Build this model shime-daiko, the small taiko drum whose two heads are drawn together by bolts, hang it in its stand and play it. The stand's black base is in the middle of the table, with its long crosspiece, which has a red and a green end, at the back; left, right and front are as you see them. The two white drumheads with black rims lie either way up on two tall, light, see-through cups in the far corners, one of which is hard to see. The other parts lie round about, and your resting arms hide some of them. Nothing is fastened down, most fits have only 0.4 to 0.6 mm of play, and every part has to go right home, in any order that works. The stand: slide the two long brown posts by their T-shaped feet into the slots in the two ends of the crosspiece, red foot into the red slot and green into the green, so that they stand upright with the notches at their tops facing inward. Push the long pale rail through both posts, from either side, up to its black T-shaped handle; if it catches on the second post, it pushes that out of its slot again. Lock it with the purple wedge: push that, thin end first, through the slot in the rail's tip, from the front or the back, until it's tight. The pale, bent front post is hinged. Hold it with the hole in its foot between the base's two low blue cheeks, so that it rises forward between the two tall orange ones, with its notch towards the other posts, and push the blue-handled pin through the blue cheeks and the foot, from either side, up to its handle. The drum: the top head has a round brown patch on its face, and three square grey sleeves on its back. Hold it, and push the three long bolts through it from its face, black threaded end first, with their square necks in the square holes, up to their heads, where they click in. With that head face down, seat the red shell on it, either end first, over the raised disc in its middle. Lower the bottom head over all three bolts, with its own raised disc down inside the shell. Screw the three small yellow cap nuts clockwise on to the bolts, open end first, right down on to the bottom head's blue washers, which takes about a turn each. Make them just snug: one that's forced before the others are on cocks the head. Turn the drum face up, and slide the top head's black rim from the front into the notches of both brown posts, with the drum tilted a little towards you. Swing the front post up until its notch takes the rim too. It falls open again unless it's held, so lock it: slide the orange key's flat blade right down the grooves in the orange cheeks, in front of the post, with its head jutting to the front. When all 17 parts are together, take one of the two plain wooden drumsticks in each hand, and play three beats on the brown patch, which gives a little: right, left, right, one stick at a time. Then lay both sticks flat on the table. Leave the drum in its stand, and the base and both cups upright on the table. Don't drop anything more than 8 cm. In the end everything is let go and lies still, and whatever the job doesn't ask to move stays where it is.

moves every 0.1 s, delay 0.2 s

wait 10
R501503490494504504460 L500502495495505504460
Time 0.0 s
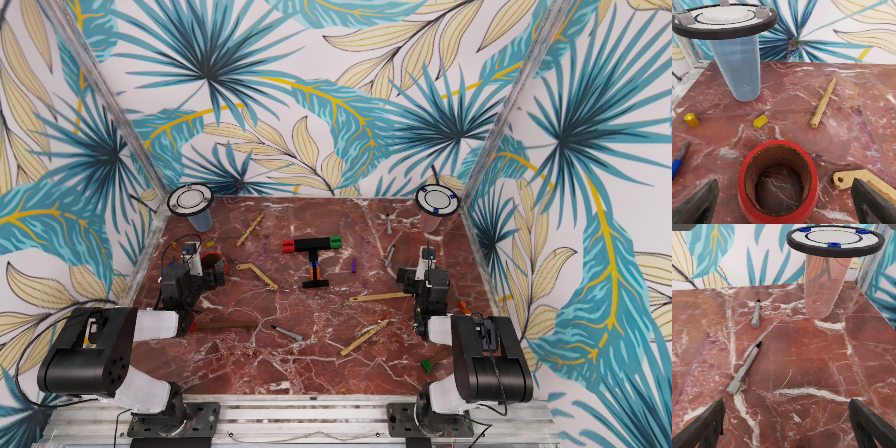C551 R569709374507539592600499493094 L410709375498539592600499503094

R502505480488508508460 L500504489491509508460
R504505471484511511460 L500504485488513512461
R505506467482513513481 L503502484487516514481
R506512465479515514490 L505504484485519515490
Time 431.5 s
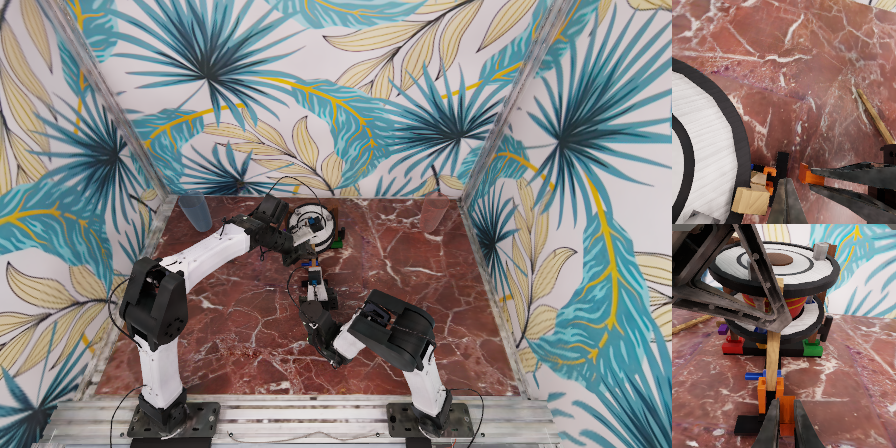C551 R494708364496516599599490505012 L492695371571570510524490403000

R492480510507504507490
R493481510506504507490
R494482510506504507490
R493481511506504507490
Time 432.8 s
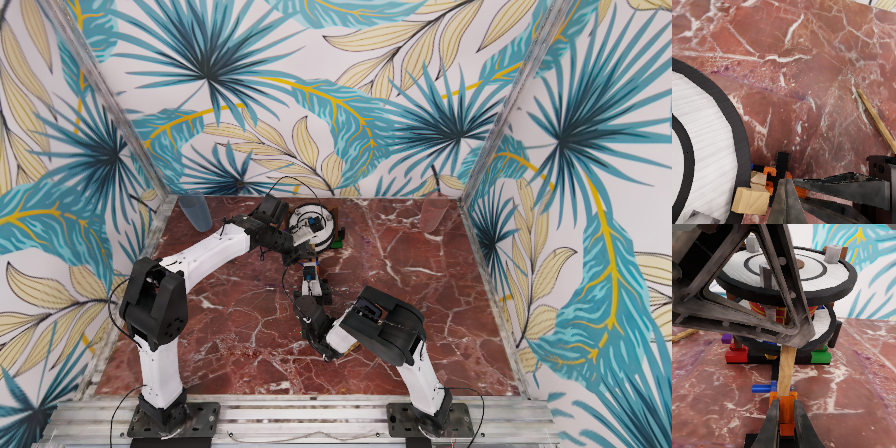C551 R491708368498514599600492503011 L492695371571570510524490403000

R500493501502501502490
R500496500
hold
hold
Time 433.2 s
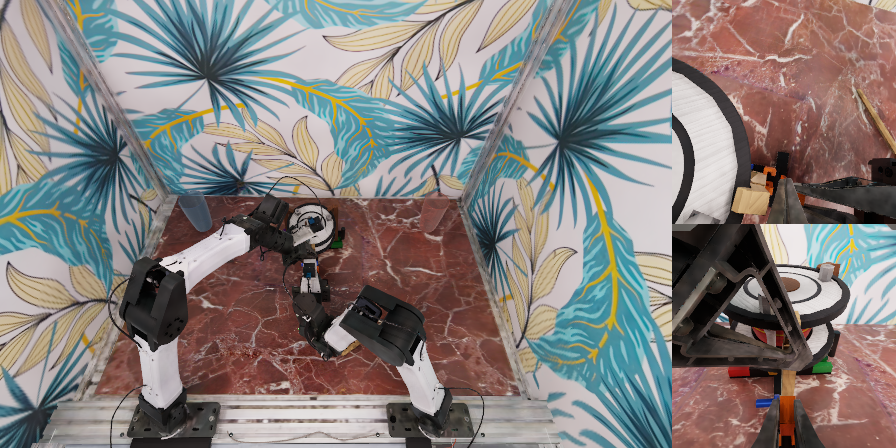C551 R490705369499510600600496501011 L492695371571570510524490403000

hold
R500499502500499501490
R500499504500498502490
R500500506500498503490
R499500507500497503490
R497500506499496503490
R495501505499495502490
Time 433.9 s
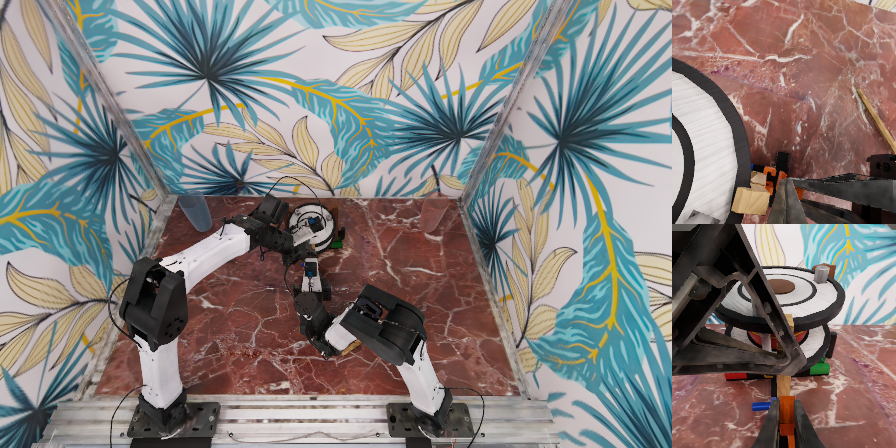C551 R491704370500509600600497500011 L492695371571570510524490403000

R495501505499494502490
R495501505499494502490
R495501505499495501490
R495501503499495501490
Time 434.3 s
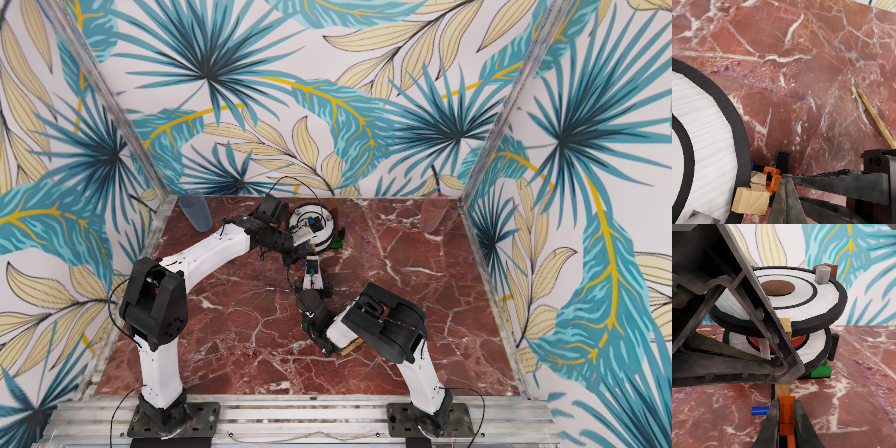C551 R492704372498510600600497502011 L492695371571570510524490403000

R495501502499495501490
R495501502499495501490
R496501502499496501490
R496501501499497501490
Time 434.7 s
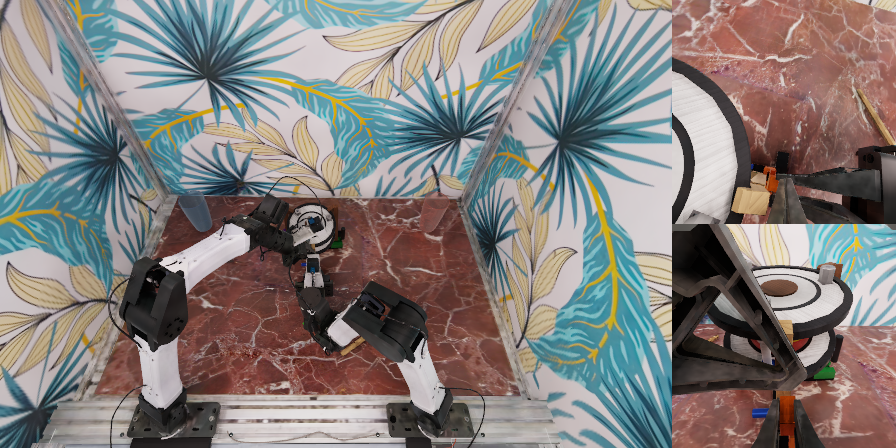C551 R491704373496510599600498504011 L492695371571570510524490403000

R496501500499497501490
R496501500
R496501500
R497500500
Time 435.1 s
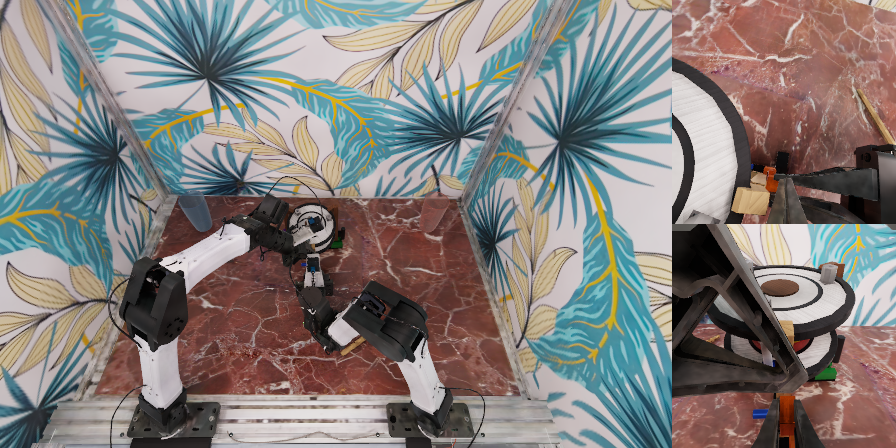C551 R491705373495510599600498505011 L492695371571570510524490403000

hold
hold
hold
hold
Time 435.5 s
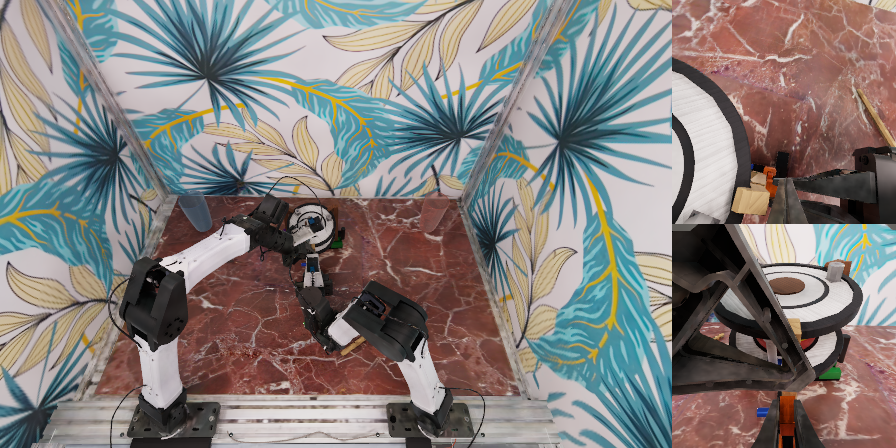C551 R490705373493511599600498507011 L492695371571570510524490403000

R501498500
R501497500
R501497500
R501497500
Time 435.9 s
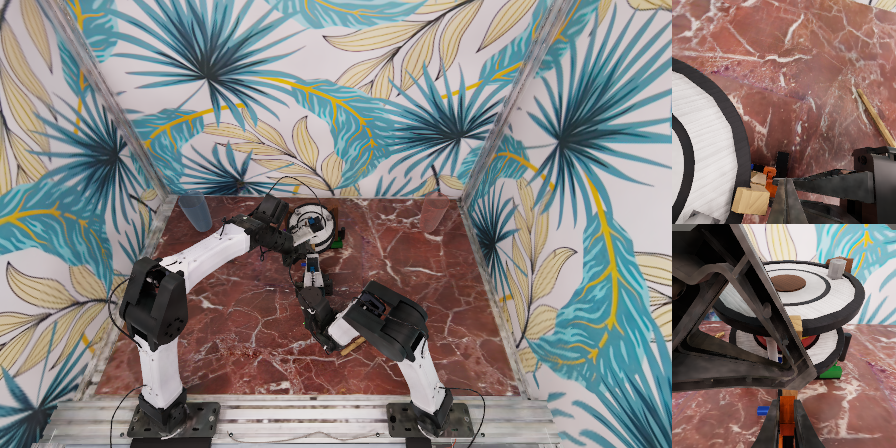C551 R490705373493511599600498508011 L492695371571570510524490403000

R501498500
hold
hold
hold
R500501500
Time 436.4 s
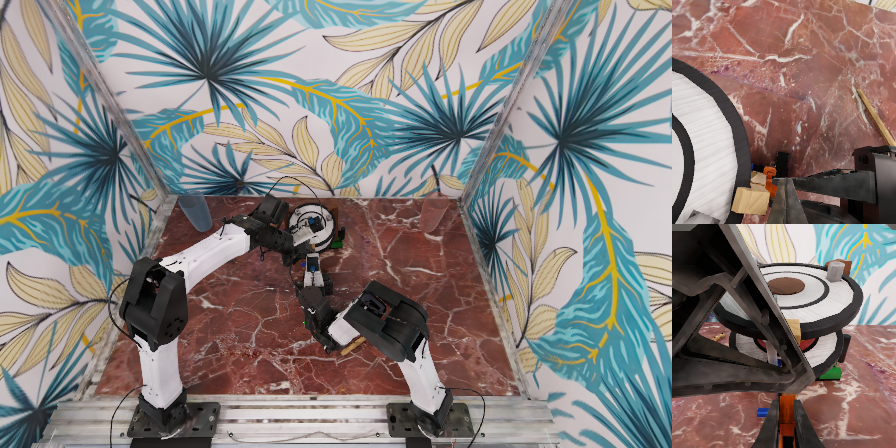C551 R490705373493511599600499507011 L492695371571570510524490403000

R500503500
R500504500
R500505500
R500506500
R500508500
R500510500
R500513500
R500517500
R500519500
R500522500
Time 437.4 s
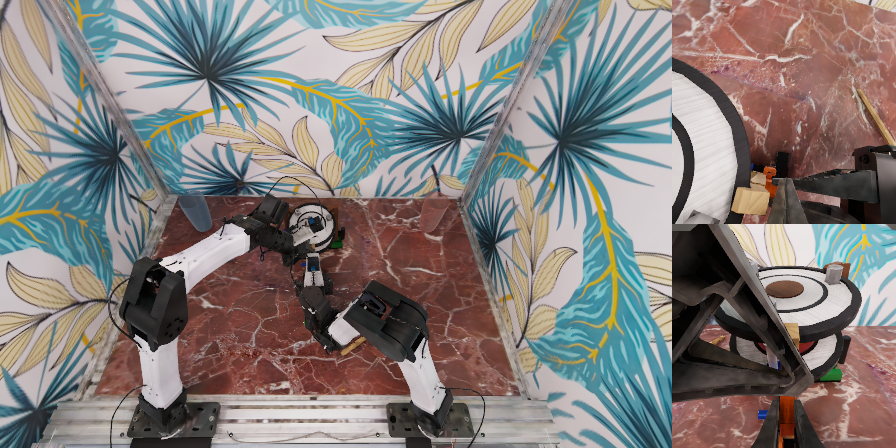C551 R490704373493510599600500507011 L492696371571570510524490403000

R501523500
R501523500
R501523500
R501525500498500497490
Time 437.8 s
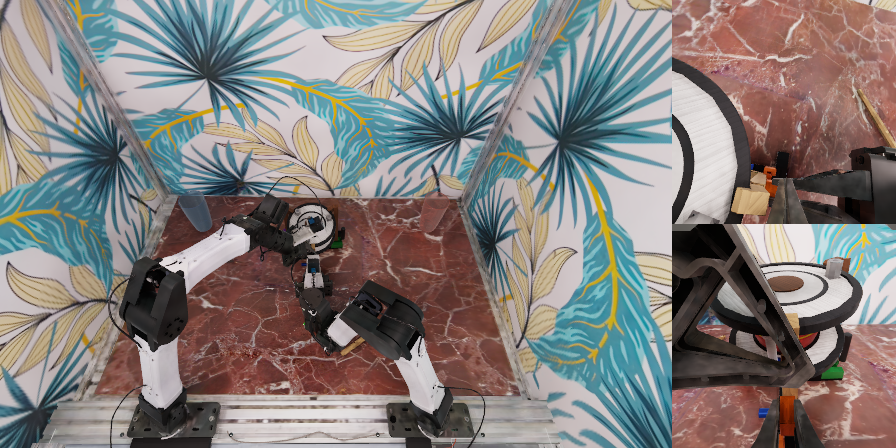C551 R490706373493509599600501507011 L492696371571570510524490403000

R501527500498500496490
R500527501497499495490
R500527501496499494490
R499527501495498493490
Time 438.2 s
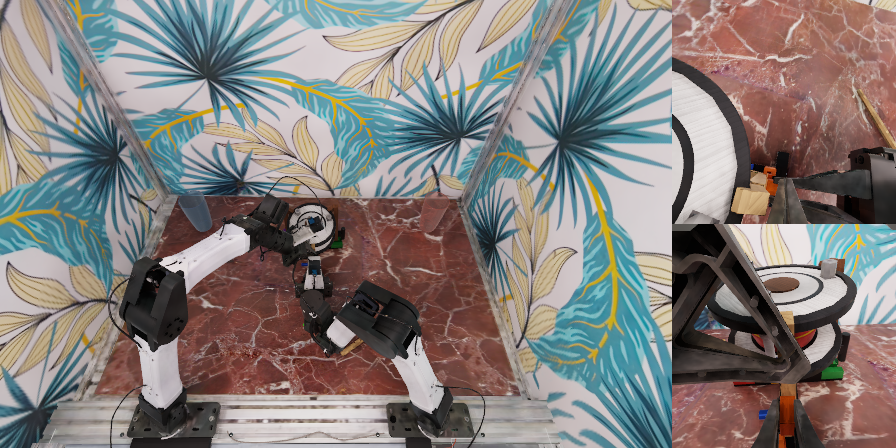C551 R490706373494506600600504506011 L492696371571570510524490403000

R500527501495498493490
R499527501495498493490
R499527501495498493490
R500527501495498493490
R500527501495498493490
R500520500498499493490
R500513498501500494490
R500506497503501494490
R501500496505502495490
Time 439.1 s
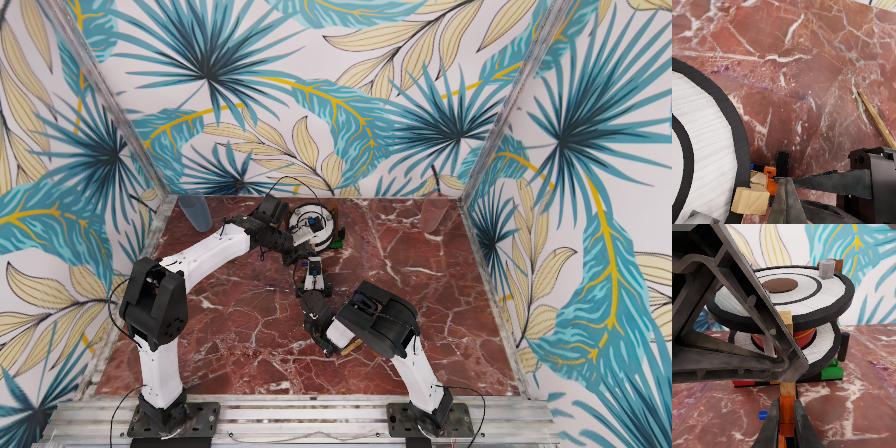C551 R490706373494506600600504506011 L492696371571570510524490403000

R501500496504502496490
R502501497503503498490
R503505499502502498490
R503509500500502498490
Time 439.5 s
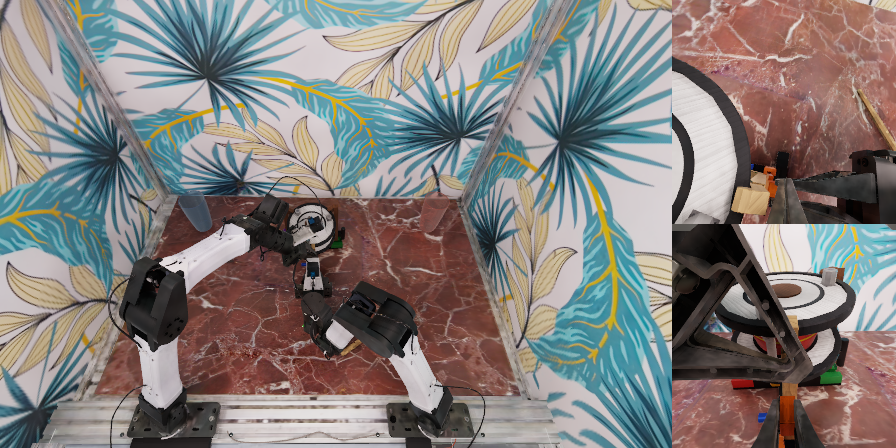C551 R490705373494503600600501506011 L492696371571570510524490403000

R503511500
R502513500498501498490
R502512500
R501512499
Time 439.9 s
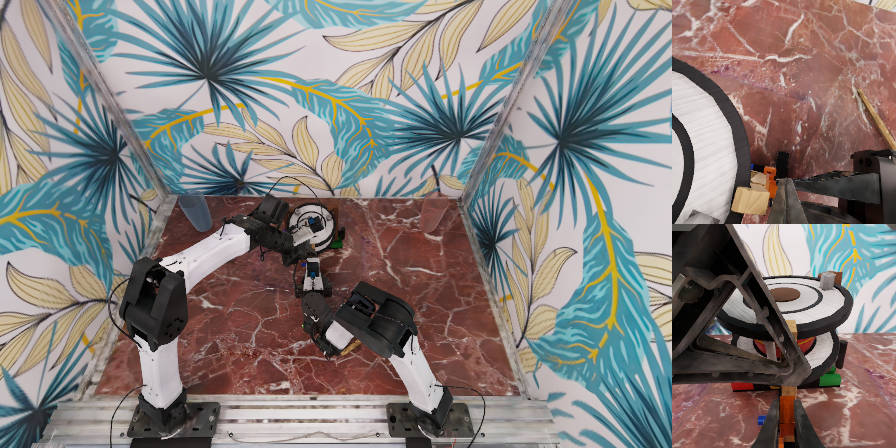C551 R490704373495502600600501505011 L492696371571570510524490403000

R501513499
R501512499
R501512499
R501512500
R501511500
R501507500
R501503500
R501503500
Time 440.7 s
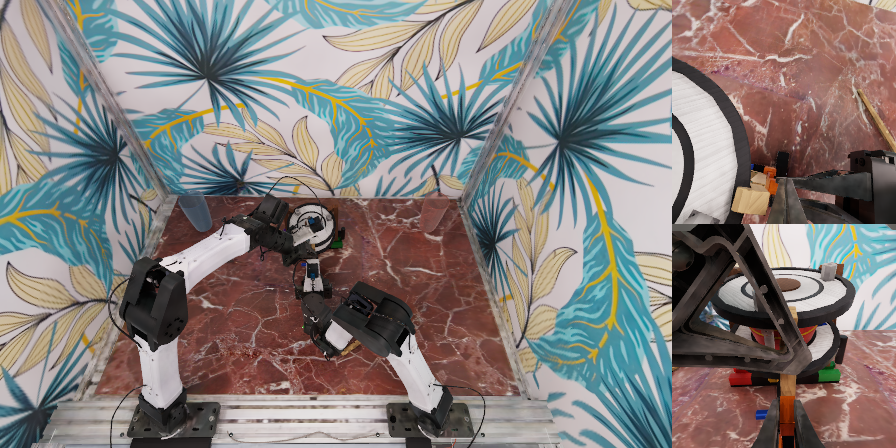C551 R490707373495503600600500505011 L492696371571570510524490403000

R501503499
R501503499
R501502500
R502502500
R501502500
R501502499
R501502499
R501502500
R501502500
R501502500
R501502500
R501502500
R501502500
R501502500
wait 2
R500502500498500499490
R500502501497500499490
R500502501496499499490
R499502501495499498490
R499502502495498498490
R499502501496498498490
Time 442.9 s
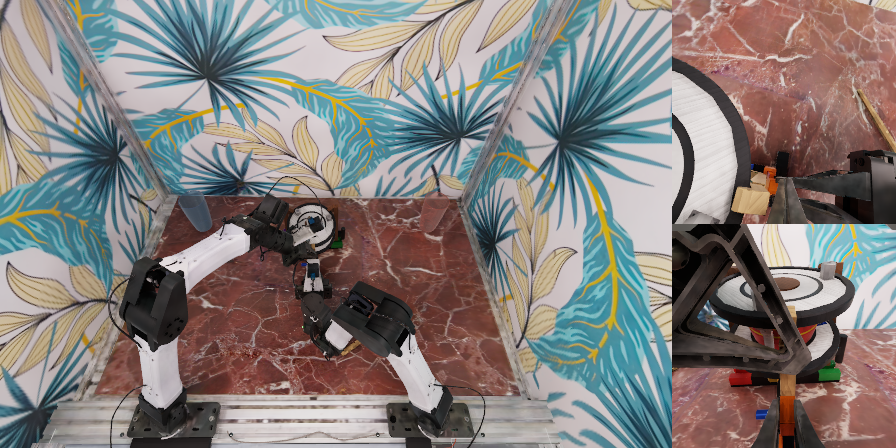C551 R490707373495504600600500505012 L492696371571570510524490403000

R499502501497498498490
R499503501497498498490
R499505501496498498490
R499506501496498498490
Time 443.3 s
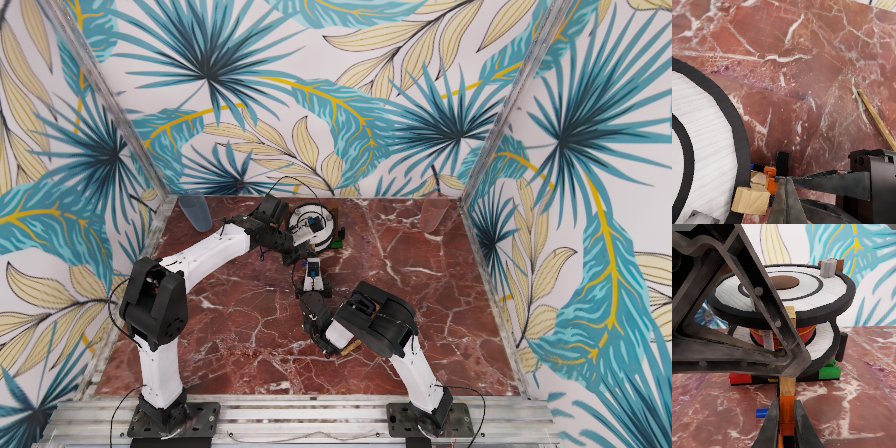C551 R490707373495506600600501505012 L492696371571570510524490403000

R499508501496498498490
R499509501496497498490
R499511501496497498490
R499513501496497497490
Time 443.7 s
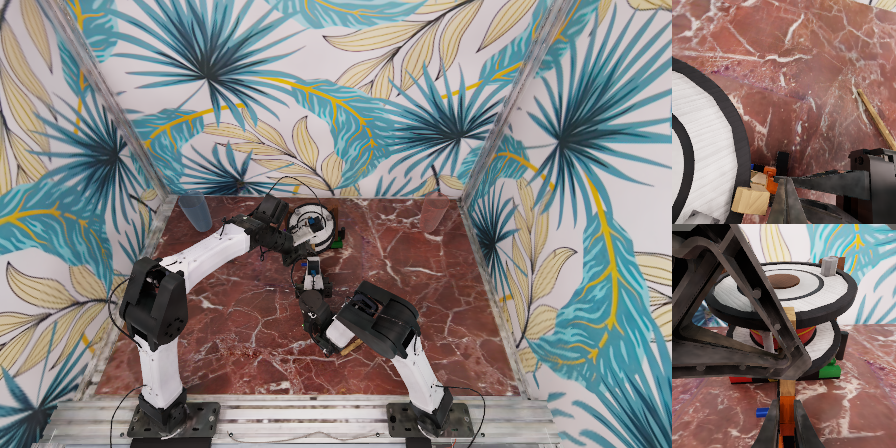C551 R490707373495508600600501505012 L492696371571570510524490403000

R499514501495497497490
R499514501496497497490
R499513501496497497490
R499513501496497497490
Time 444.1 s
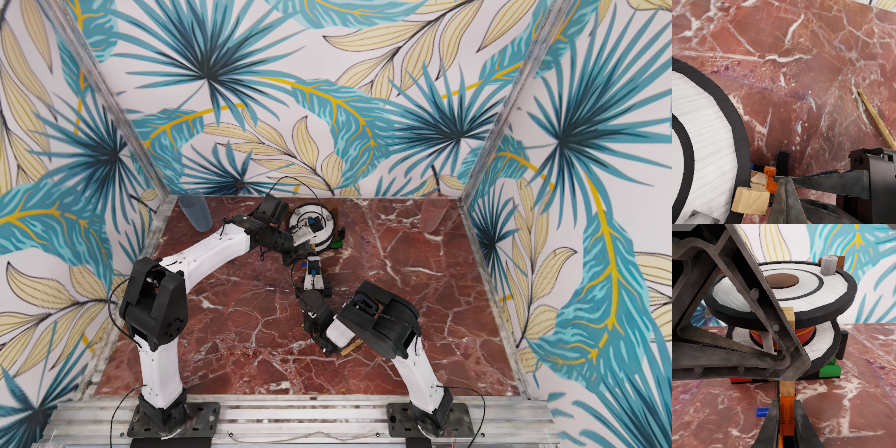C551 R490707373495508600600502505012 L492696371571570510524490403000

R499513501496497497490
R499513501496497497490
R499513501496497497490
R499513501496497497490
R499513501496497497490
R499509501497496497490
R498505500497496497490
R497502500498495497490
R497499499499495497490
R498493499501497499490
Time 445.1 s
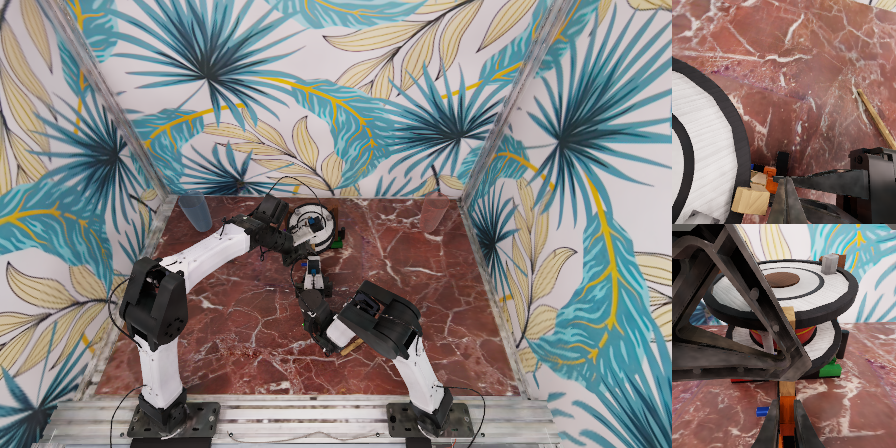C551 R490707373494510599600500506012 L492696371571570510524490403000

R498490498502498501490
R498490498502498501490
R498490498502498501490
R499491498502498501490
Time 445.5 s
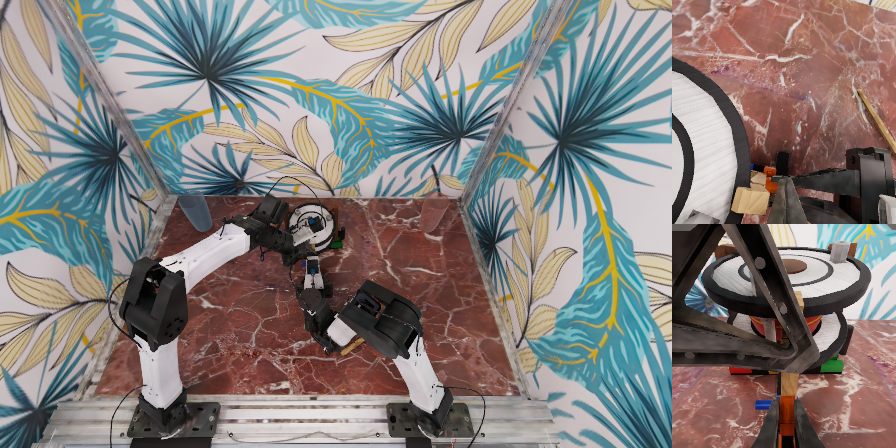C551 R490709373493512599600498508012 L492696371571570510524490403000

R499492499502498502490
R499494499
R499495499
R499495499
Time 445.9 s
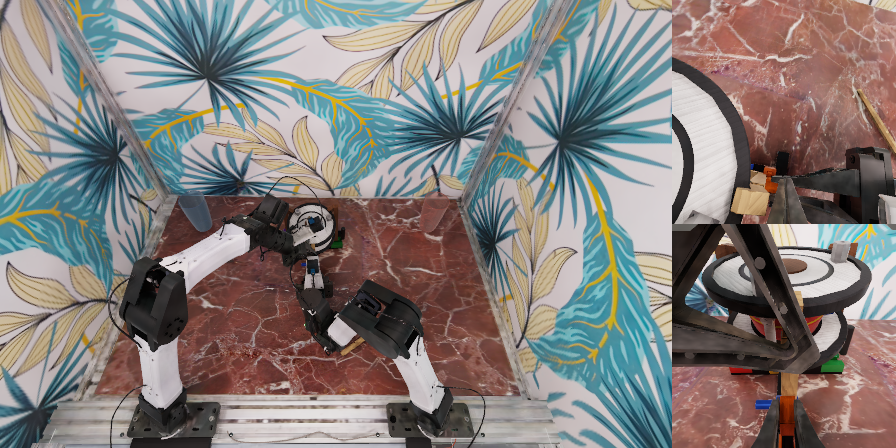C551 R490709373492512599600498508012 L492696371571570510524490403000

R499495499
R499495499
R499495499
R499495499
R499495499
R499495499
R500495499
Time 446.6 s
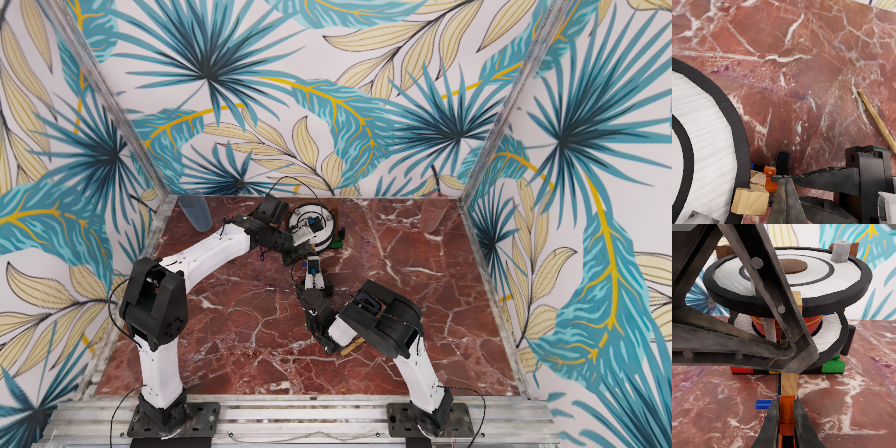C551 R490709373491512599600499509012 L492696371571570510524490403000

R500495500
R500499500501501501490
R500503500
R500505500501502500490
R501507500
R501509500
R501509500
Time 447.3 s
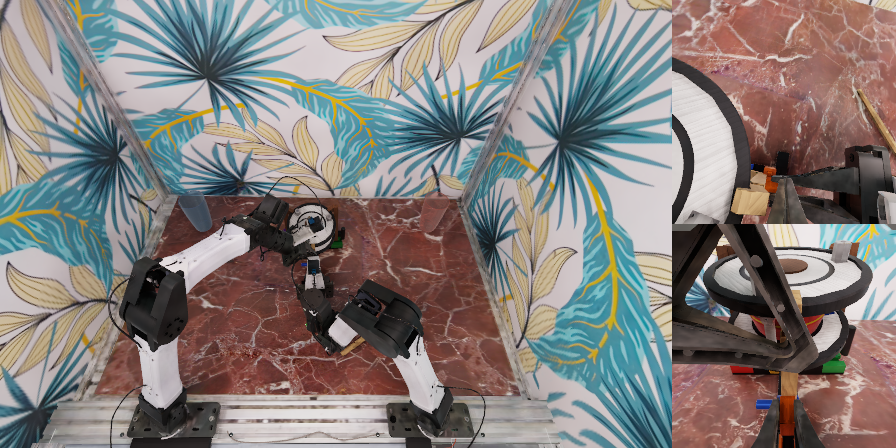C551 R490709373491512599600499510011 L492696371571570510524490403000

R501510500
R501510500
R501511500
R501509500
